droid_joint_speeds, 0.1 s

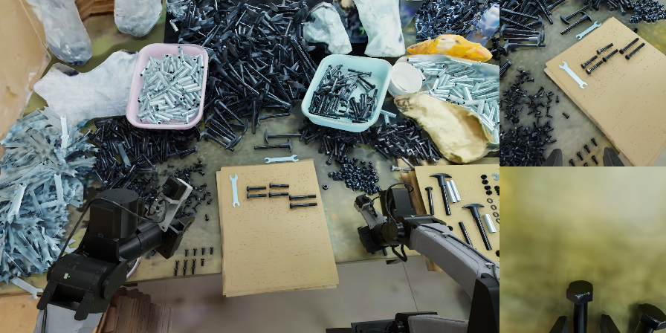R joints -2 84 38 -32 -3 -18, 252 -304 14, 20 5 -98, 28 -96 0, 27. L joints -18 60 65 -49 18 16, 268 175 268, 55 -49 -68, -66 -75 0, 34. Camera 46 48 870, 48 -3 -88, -8 -100 -1

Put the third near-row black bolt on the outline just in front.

[0.00, 0.00, 0.00, 0.00, 0.00, 0.00, 0.74, 0.00, 0.00, 0.00, 0.00, 0.00, 0.00, 0.63]
